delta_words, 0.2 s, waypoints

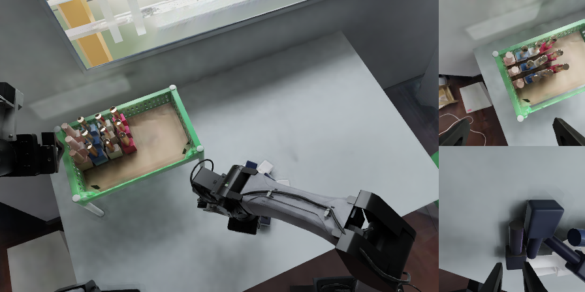R 77 827 163, 21 98 3, 20 -7 98, 24. L -338 557 229, 0 87 48, 100 -2 5, 92. Camera 878, 0 92 39, 100 0 0

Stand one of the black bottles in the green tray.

R left 3 down 25 away 5 tipaway 1 cw 1 tipleft 2 close 1
